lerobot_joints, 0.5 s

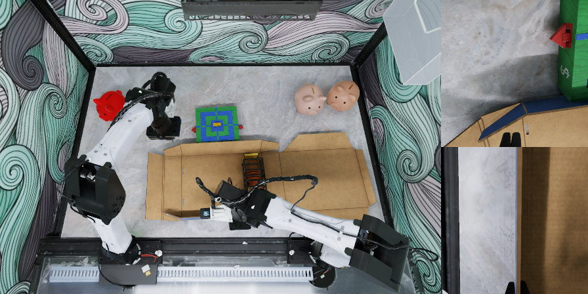R joints 64 90 53 -40 -10 -29, 113 -18 58, -4 28 -96, 100 5 -3, 3. L joints -17 114 97 -71 3 -15, 371 177 111, 2 -7 -100, -3 -100 7, 0. Camera 39 10 893, 35 0 -94, 0 -100 0
{"right_j1.pos": 63.5, "right_j2.pos": 90.3, "right_j3.pos": 53.0, "right_j4.pos": -39.7, "right_j5.pos": -9.7, "right_j6.pos": -29.0, "right_grip.pos": 3, "left_j1.pos": -16.6, "left_j2.pos": 114.4, "left_j3.pos": 97.2, "left_j4.pos": -70.7, "left_j5.pos": 3.4, "left_j6.pos": -15.4, "left_grip.pos": 0}

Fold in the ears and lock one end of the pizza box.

{"right_j1.pos": 63.3, "right_j2.pos": 90.2, "right_j3.pos": 53.2, "right_j4.pos": -39.7, "right_j5.pos": -9.0, "right_j6.pos": -29.2, "right_grip.pos": 0, "left_j1.pos": -16.1, "left_j2.pos": 115.5, "left_j3.pos": 98.1, "left_j4.pos": -72.7, "left_j5.pos": 0.4, "left_j6.pos": -16.3, "left_grip.pos": 0}
